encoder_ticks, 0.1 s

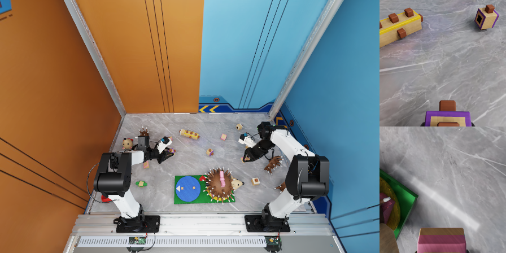R joints -2 96 73 -69 -22 -32, 287 -251 115, -4 37 -93, 48 -81 -34, 31. L joints 0 100 44 2 51 42, 359 173 73, 38 -77 -51, -88 -47 6, 31. Camera -124 56 884, 65 0 -76, 0 -100 -1
2022,3145,2877,1261,1800,1684,31,2048,3187,2548,2075,2624,2524,31

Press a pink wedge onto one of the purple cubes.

2049,3101,2843,1275,1701,1660,0,2014,3157,2600,1899,2696,2549,0
